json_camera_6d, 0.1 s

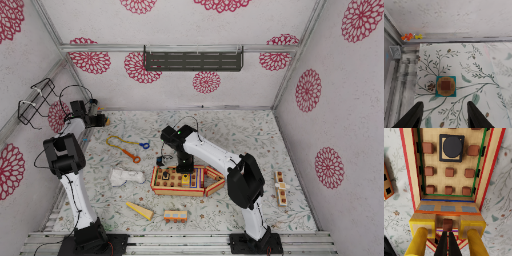R -27 183 833, 1 64 77, 0 -77 64, 3. L -519 -48 1106, 4 -10 99, 100 2 -4, 55. Camera 890, -1 -63 -77
{"right": {"position": [-0.027, 0.183, 0.833], "rotation": [-1.000, 0.007, 0.011, 0.002, -0.772, 0.635], "gripper": 0.003}, "left": {"position": [-0.519, -0.048, 1.106], "rotation": [0.017, -0.994, -0.105, 0.999, 0.022, -0.041], "gripper": 0.055}}

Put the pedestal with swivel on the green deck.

{"right": {"position": [-0.025, 0.177, 0.826], "rotation": [-1.000, 0.003, 0.007, 0.002, -0.775, 0.632], "gripper": 0.003}, "left": {"position": [-0.519, -0.048, 1.106], "rotation": [0.018, -0.994, -0.105, 0.999, 0.022, -0.041], "gripper": 0.055}}
